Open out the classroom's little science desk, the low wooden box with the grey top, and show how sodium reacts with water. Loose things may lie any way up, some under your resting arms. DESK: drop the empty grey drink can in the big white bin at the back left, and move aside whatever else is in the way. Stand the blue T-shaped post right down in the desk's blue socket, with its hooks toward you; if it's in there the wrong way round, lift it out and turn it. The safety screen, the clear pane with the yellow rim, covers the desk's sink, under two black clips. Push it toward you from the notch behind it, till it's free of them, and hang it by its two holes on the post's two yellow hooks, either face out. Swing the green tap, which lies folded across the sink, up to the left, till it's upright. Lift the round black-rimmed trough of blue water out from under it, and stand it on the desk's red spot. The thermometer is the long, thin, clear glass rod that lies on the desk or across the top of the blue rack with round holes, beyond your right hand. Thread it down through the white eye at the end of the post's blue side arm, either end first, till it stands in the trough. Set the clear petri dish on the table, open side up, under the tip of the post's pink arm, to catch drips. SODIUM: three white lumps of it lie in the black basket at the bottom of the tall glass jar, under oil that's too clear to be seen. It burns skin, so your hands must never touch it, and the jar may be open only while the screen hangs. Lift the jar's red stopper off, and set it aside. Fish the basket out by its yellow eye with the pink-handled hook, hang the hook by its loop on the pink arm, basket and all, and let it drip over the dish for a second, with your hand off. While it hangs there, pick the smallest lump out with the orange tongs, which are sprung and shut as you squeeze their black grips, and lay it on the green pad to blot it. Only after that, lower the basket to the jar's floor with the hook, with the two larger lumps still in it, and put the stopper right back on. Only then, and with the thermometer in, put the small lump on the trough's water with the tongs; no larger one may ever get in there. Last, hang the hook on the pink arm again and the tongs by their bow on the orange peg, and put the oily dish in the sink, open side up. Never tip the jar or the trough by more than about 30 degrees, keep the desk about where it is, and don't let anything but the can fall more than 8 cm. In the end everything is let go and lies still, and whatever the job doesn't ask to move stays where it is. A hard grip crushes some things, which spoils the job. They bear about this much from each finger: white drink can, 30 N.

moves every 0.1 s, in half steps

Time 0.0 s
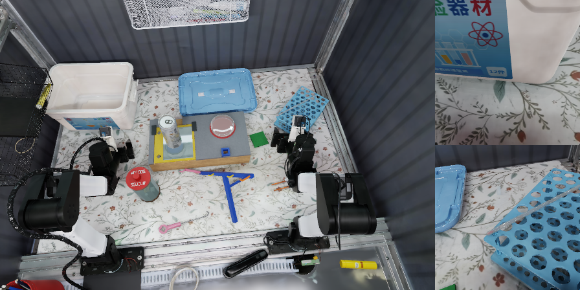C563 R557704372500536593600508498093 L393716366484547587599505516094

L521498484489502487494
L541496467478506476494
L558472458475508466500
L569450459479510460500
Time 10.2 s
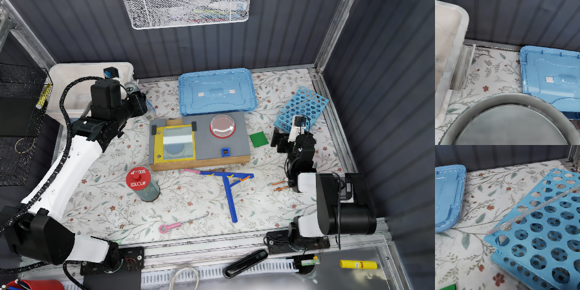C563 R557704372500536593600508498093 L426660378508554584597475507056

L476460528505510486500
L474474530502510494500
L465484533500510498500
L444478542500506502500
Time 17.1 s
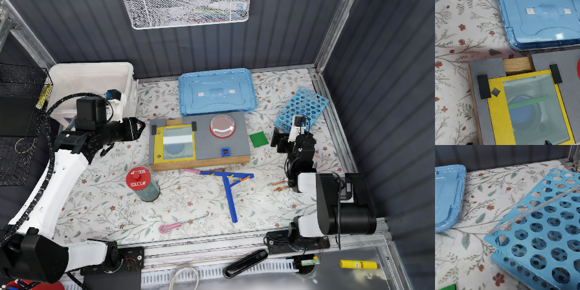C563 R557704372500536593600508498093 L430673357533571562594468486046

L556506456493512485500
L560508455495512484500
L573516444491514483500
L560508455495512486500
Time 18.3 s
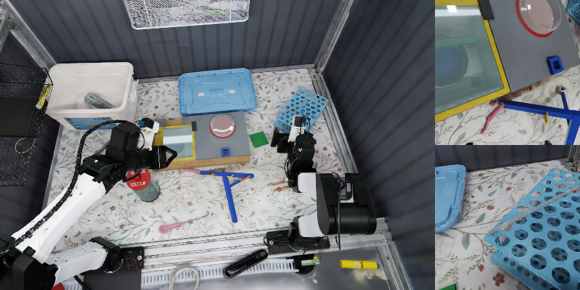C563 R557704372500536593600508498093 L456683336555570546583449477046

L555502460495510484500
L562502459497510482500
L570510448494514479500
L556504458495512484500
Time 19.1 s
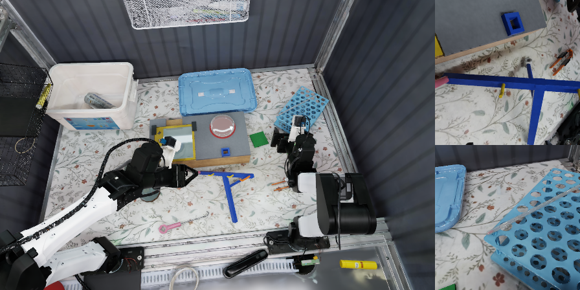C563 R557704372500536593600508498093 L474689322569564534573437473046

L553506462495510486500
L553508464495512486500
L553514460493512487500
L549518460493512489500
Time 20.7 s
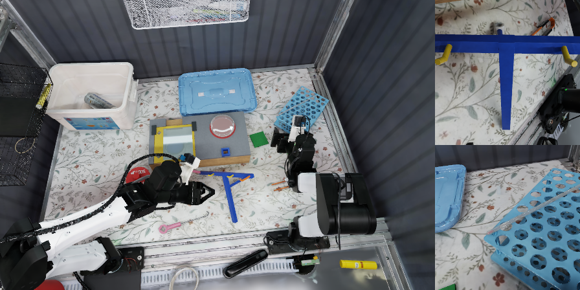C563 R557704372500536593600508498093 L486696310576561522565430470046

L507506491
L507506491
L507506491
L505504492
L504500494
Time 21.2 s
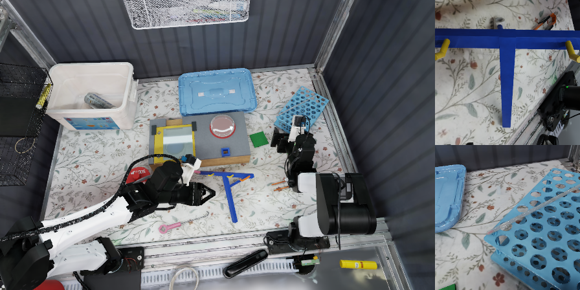C563 R557704372500536593600508498093 L487697309576562520565430470046

L502498496
hold
hold
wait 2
L525508514506498496500
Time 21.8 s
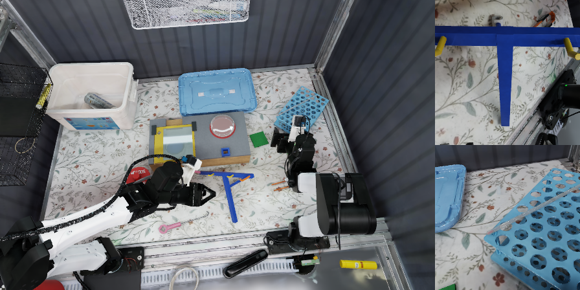C563 R557704372500536593600508498093 L487697309576562519564430470046

L550516528511498493500
L564532533511496493500
L559526535511494493500
L549506534511494491500
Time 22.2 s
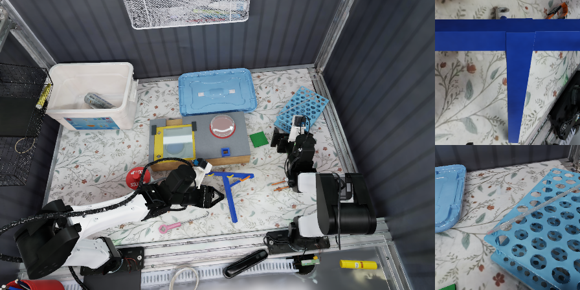C563 R557704372500536593600508498093 L494706310575563517565431468046

L544494532511494489500
L540492529509492491500
L534498525506494495500
L528500520504494496500
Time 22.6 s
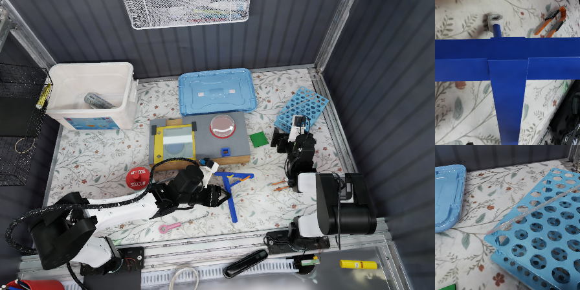C563 R557704372500536593600508498093 L499709311576562518564431467046

L520498520504494496500
L517500517504494496500
L517502515502494498500
L517502515502494498500
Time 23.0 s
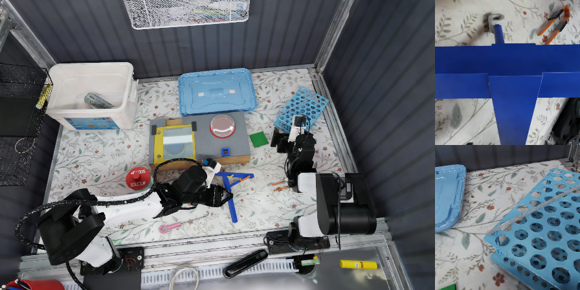C563 R557704372500536593600508498093 L501711312576563518564431467046

L517502515502494498500
L513496515502494498500
L511492515504494496500
L509490515504494496500
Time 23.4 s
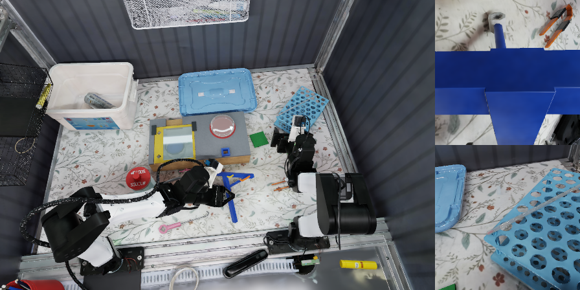C563 R557704372500536593600508498093 L502712312576563517565431467046

L507490515504494496500
L505492514502494498500
L505492514502494498500
L505494512
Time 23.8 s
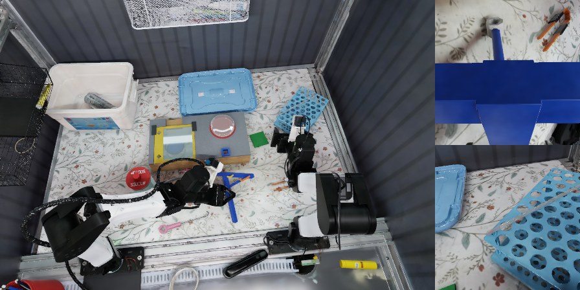C563 R557704372500536593600508498093 L503711313576562519564431467046

L501496508
L500498504
L500498502500498500460
L500498502500500500460
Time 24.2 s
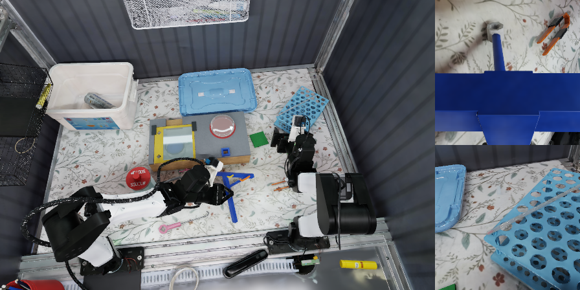C563 R557704372500536593600508498093 L503711313576562520565431468020

L500498500500500500476
L498502500500500500487
L498500500500500500487
L498500500500500500487
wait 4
R483504485494486504500 L490492497498498506490
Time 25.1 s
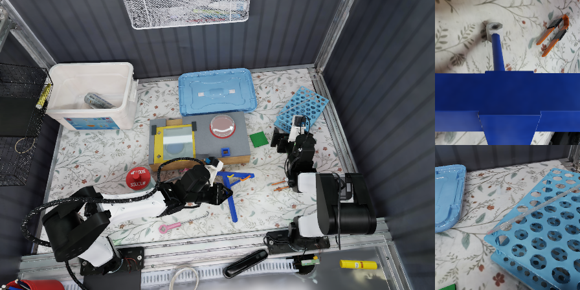C563 R557704372499536593600508498093 L503711314576562520565431468015

R468508469485474509500 L480484498497494514490
R461490459489466511500 L474460500502482520490
R464472455493464511500 L470438504510470525490
R456478446489458513500 L476416500520464524490
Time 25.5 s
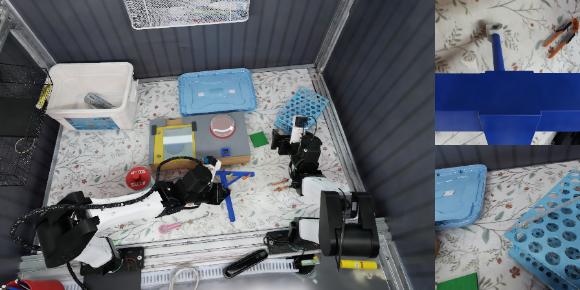C563 R554699368486536592599512510093 L501706313569568526573437472015

R449488440483452515500 L480406502528460522490
R439496435479446516500 L476414518530458525490
R435494433477444516500 L473422534530458525490
R433484434478442518500 L467434562532456527490
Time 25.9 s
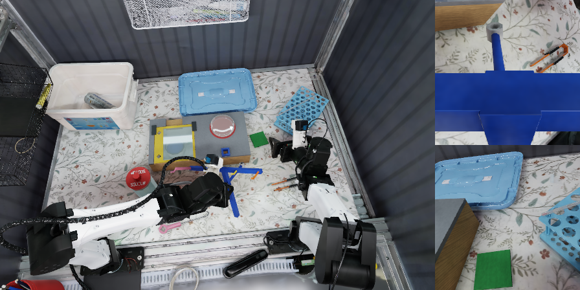C563 R548697359465540584593520529093 L503692313558568545581448475015

R433476434480442518500 L466442577532458527490
R435478433482444519500 L463454591532458529490
R435478431482444519500 L462468595530458530490
R448484444485456517500 L462482575522466526490
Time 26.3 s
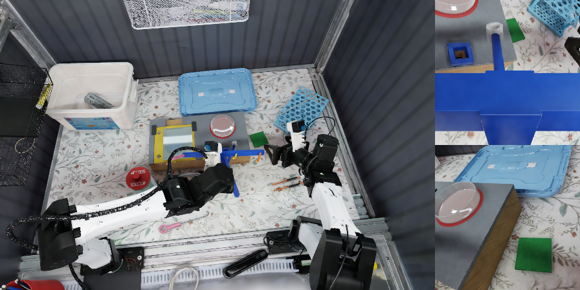C563 R541693352444542571583530548093 L501684325542565564589458484015

R449480440485454517500 L460476575524468526490
R447478434484452519500 L462470579526466528490
R455480442487460517500 L468470568522472524490
R451480434484458519500 L466468573524470526490
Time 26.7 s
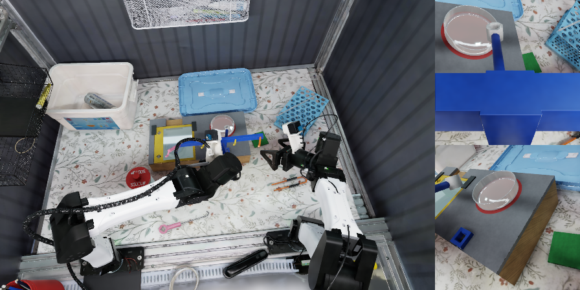C563 R536690346430542557571536561093 L500680335528561574594466492015

R452482428484456521500 L462470569522470528490
R457480434484460521500 L467472564520472526490
R466480451489470517500 L467476558518474524490
R475480466491478513500 L466480549516476523490
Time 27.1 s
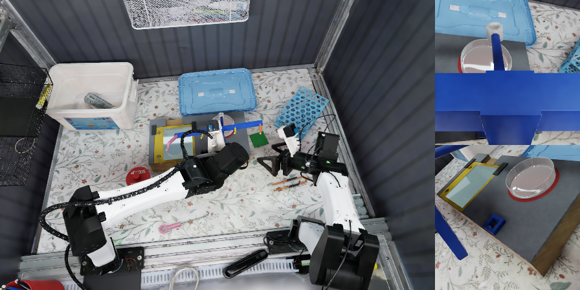C563 R532689340420541544559542568093 L498676344516556581596473500015

R482478476495484512500 L470480546516478521490
R485478485495488512500 L471482542514480521490
R487482485495490512500 L471486532513484519490
R487484485495492510500 L476488526509486517490
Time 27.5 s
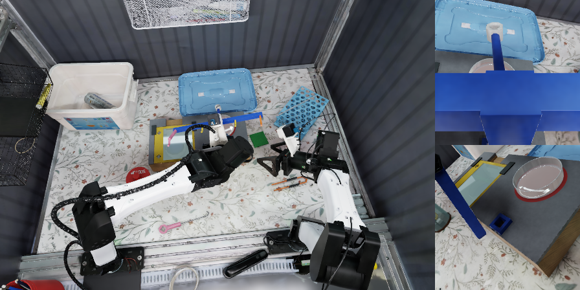C563 R531688339419541541557543570093 L498674349508552585597477505015

R489484485495492510500 L478490524507488515490
R489484487495492510500 L482488525507488513490
R489484487495494510500 L482490525507490513490
R491488489495494508500 L482492525507490513490
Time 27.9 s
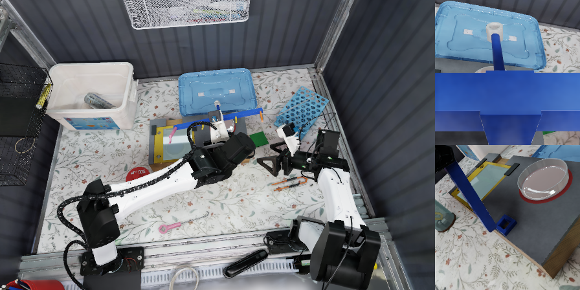C563 R530687338417539540555544571093 L498673352506551586597477507015

R493492489496496506500 L482494519505490512490
R496494494 L481494514505492510490
L481496511505492510490
L479496508505492510490
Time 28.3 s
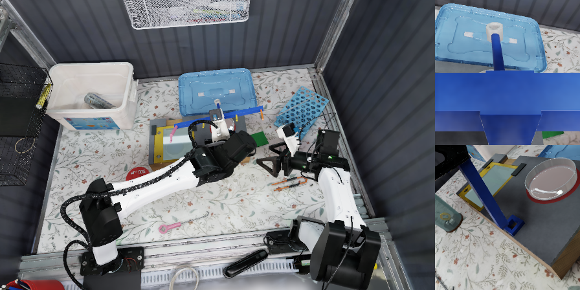C563 R530686337415538538553547571093 L498673353505550586597477508015

L479496508503492510490
L479496508503494510490
L483498507503494510490
L488498505501496508490
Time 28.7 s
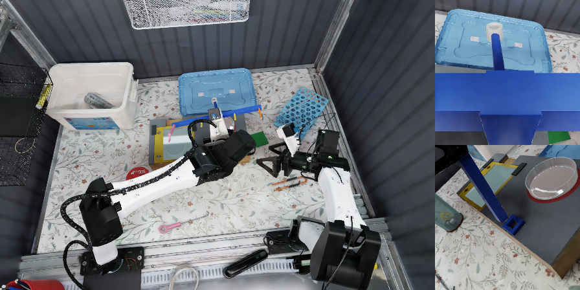C563 R530686337415538537553547571093 L496672354501549587598480510015

L494500502
hold
hold
hold
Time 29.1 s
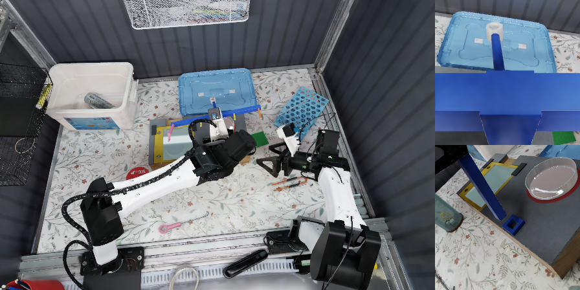C563 R530686337415538537553547571093 L496672354499549587598482511015

hold
hold
L496504498498494500490
L492510497496488502490
L492512497496484504490
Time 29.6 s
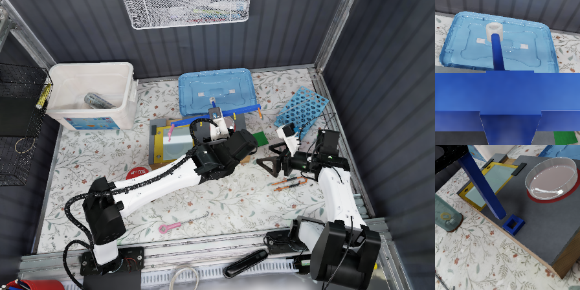C563 R530686337415538537553547571093 L496672355497550587598484513015

L494516496496484504490
L495516494496484504490
L495514492496484502490
L495512492496482502490
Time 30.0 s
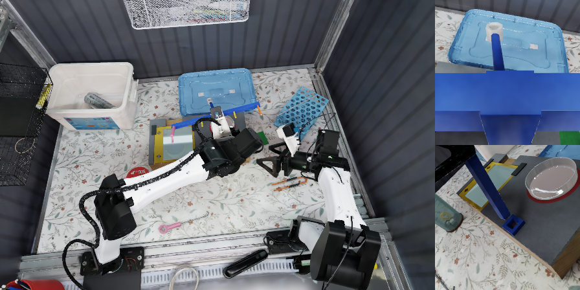C563 R530686337415538537553547571093 L495674356490551585597485521015

L493510489496482502490
L493512489496482504490
L493516485494484505490
L501512488496486504490
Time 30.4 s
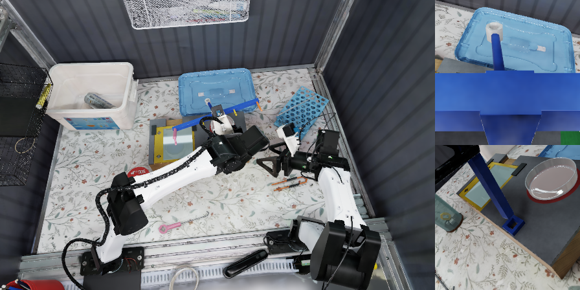C563 R530686337415538538553547571093 L496674357483552583595485529015

L509510491498490502490
L505508490498492502490
L499508488500496504490
L495508488
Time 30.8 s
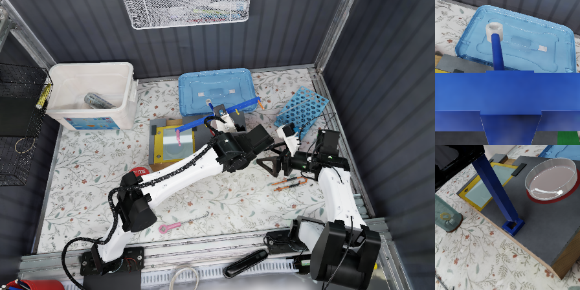C563 R530686337415538538553547571093 L497675357481553583594485532015

L495508488
L497514488500498502490
L501520490
L499526490
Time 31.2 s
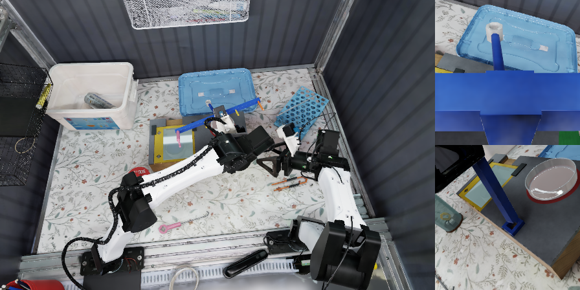C563 R530686337415538538553547571093 L497675357480553583594485532015

L497530490500498504490
L497526492
L498514494
L500506494
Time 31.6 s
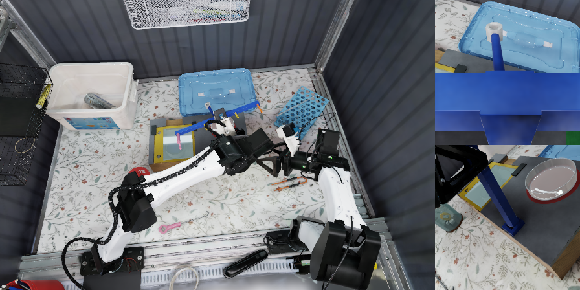C563 R530686337415538538553547571093 L497678356479553582594487533015

L500506494
L500506494
L500506494
L496504500
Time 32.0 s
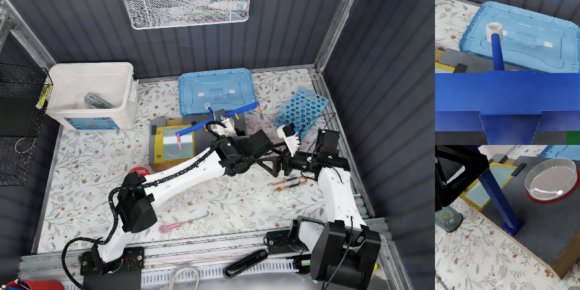C563 R530686337415538538553547571093 L497679356479553582594487533015

L492500505504500502490
L492496505506500504490
L492492501507500507490
L496492496505500508490
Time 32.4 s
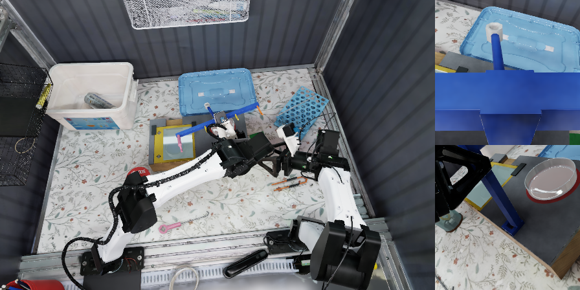C563 R530686337416538538553547571093 L497680356477550584593487533015

L496494494505500510490
L498494494505500510490
L501496492505500512490
L503500492505500514490
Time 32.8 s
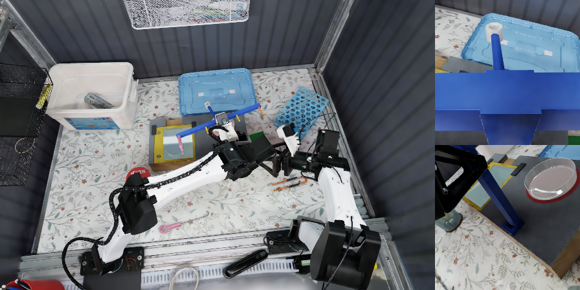C563 R530686337416538538553547571093 L497678355476546586594488533015

L505502492505500514490
L506506495505500514490
L506502495507500513490
L506502495507500513490
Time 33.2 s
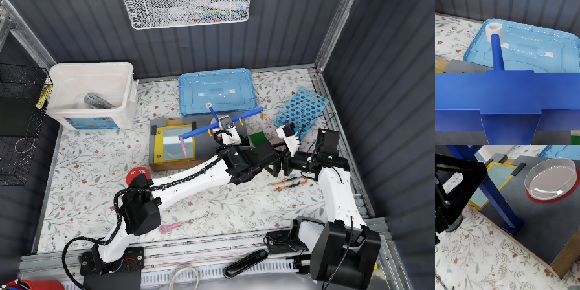C563 R530686337416538538553547571093 L498679354474542587594492532015

L508506495507500513490
L508510495505500512490
L510514495503500510490
L508516497499500508490
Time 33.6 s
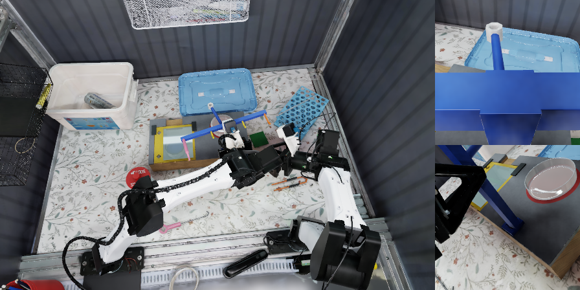C563 R530686337416538538553547571093 L500679353472536589595495532015

L506516498498500506490
L504516500496500506490
L502516500496500504490
L502516500494502504490
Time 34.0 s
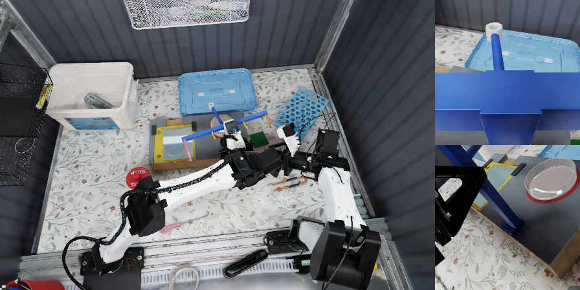C563 R530686337416538538553547571093 L500679353471535589595496532015

L502516500494502504490
L502516500494502504490
L502516500494502504490
L500516500494502504490
L500514500
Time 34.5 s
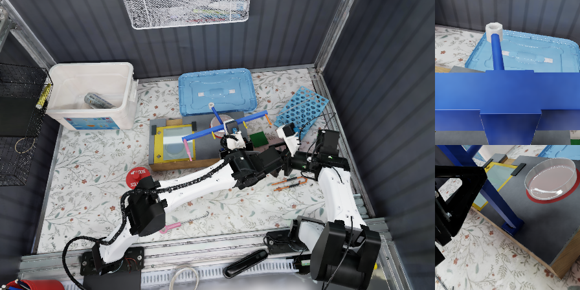C563 R530686337416538538553547571093 L500679353471535589595496532015

L502514498
L502514498
L502514498
L500514498
L500514498
L502514498
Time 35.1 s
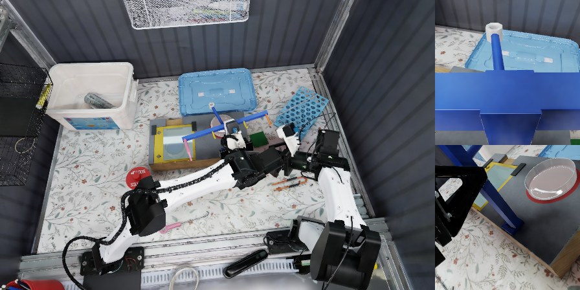C563 R530686337416538538553547571093 L500679353471535589595496532015

R512516497504496500500 L502514498
R525530492510492499500 L502512498
R531538492508494499500 L502512498
R527530490506492502500 L502512498
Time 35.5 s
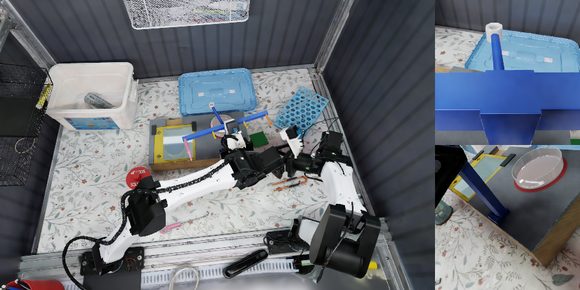C563 R535692338417541538554544572093 L500679353472535589595496532015

R517518487508492505500 L500512498
R509508489505494506500 L500510498
R505504488501496508500 L500510498
R503500492499498510500 L500510498
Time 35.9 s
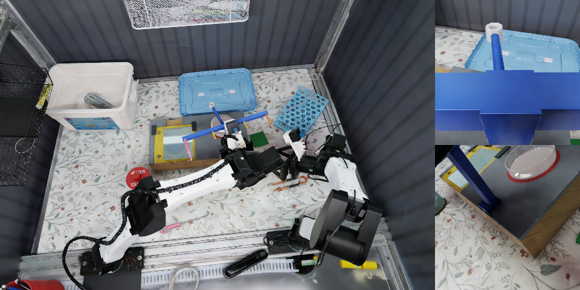C563 R538695338417541538554541573093 L500679353472535589595496532015

R504502494495500512500 L500510500
R502500494495500512500 L500510500
R502500496495500512500 L500510498
R502500496495502512500 L500510498
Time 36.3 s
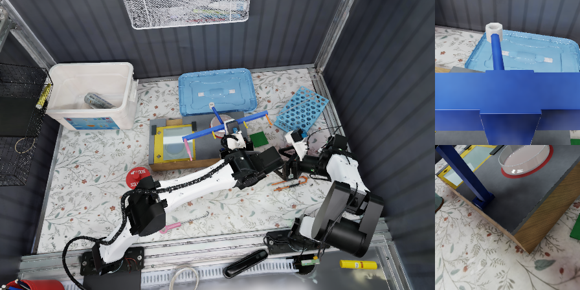C563 R540697339417542538554542573093 L500679353472535589595497532015

R500498494495502512500 L500510498
R497494492495500512500 L500510500
R493492491497500512500 L500510498
R491490491497500512500 L500510498
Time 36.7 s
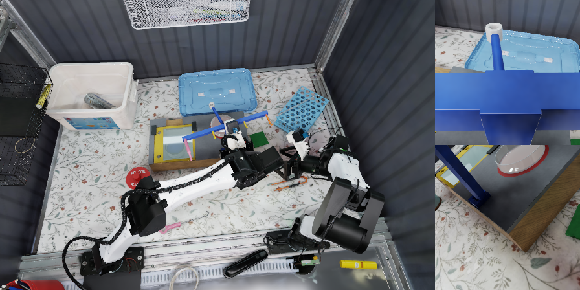C563 R541698340418542538555542572093 L500679353472535589595497532015

R491490491497500512500 L500510498
R491490489495500512500 L500510500
R493492491495500512500 L500510500
R495494492497500508500 L500510500
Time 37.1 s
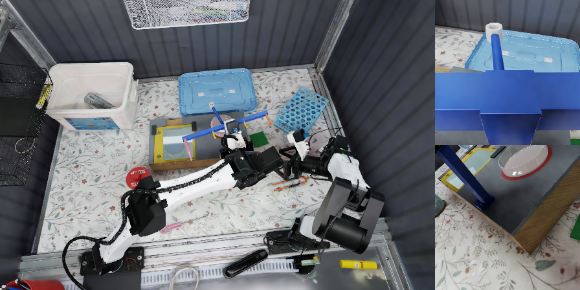C563 R540697339416539538553545572093 L500679353472535589595497532015

R496498494 L500510498
R496502496 L500510498
R498502498 L500510498
R498504498 L500510500
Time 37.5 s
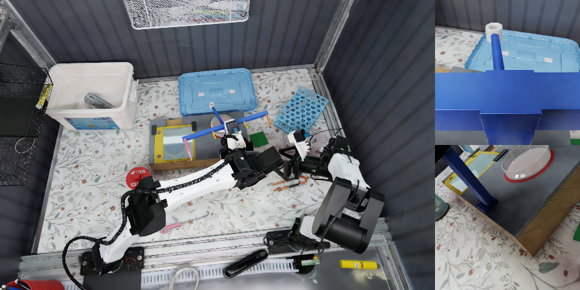C563 R540696339416538538553546572093 L500679353472535589595497532015

R498504498 L500510500
R498504498 L500510498
L500510498
L500510498
L500510500
L500510500
L502516500500500500490
L504524500502500498490
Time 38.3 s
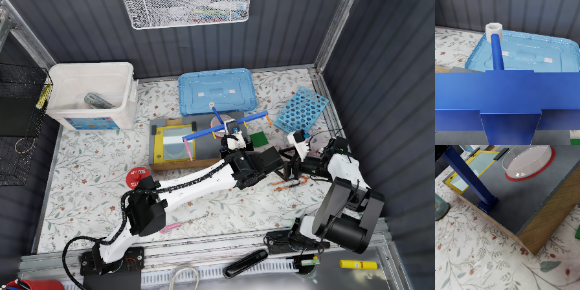C563 R540697338415538538553546571093 L500679353472535589595497532015

L504532498
L504538498
L504542502494500498490
L504548502492500497490
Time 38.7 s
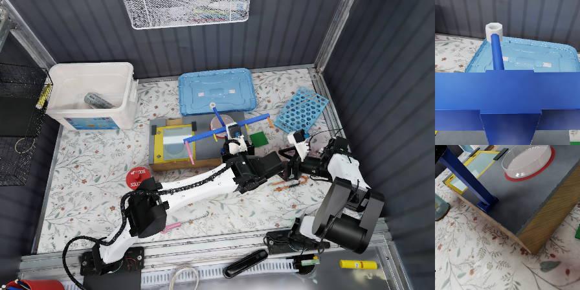C563 R540697338415538538553547571093 L501679351471530591595497531015

L502554504490500499490
L502560502490500499490
L502562504488500499490
L500560504488500499490
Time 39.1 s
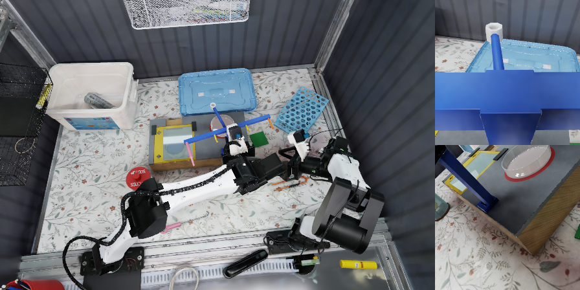C563 R540697338415538538553546571093 L501679351471528592595498531015

L500560506486500499490
L500562506486500499490
L500562506484500499490
L500560506484500499490
L500560506484500499490
L500560506484500497490
L502560506486500497490
L502560506486500497490
L500562506484500497490
L500562506484500499490
L500562506484500499490
L500560506484500499490
L500500500500500500490
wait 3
L500488502498500500490
L502474500498502500490
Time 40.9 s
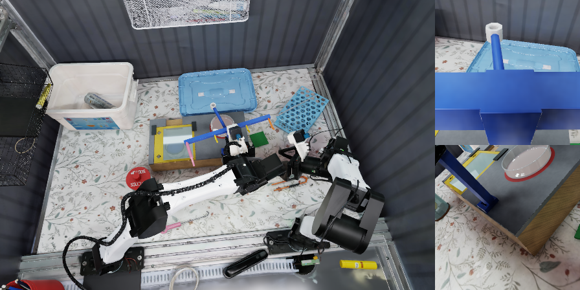C563 R540697338415538538553546571093 L501679351471527592595498531015

L504468504494506496490
L505462506495510488490
L503462508493512483490
L497462508492514479490
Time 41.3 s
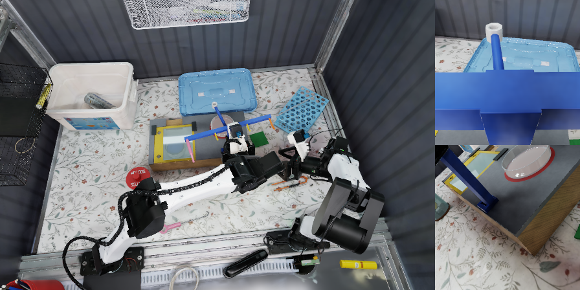C563 R540697338416538538553546571093 L502679352473530592596500529015

L497462508492514477490
L496462506492514479490
L496462504492514479490
L496462504491514481490
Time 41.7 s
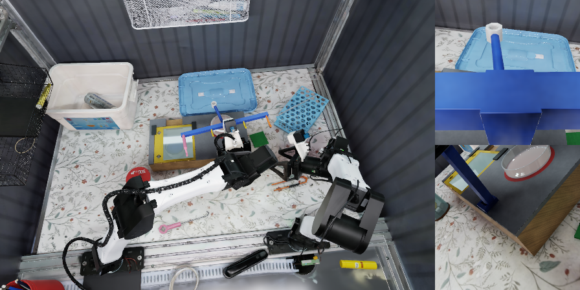C563 R540697338416538538553546571093 L500679354480538591597495523015

L494462502491516481490
L494462502493516481490
L492462499493516481490
L494462500493514483490
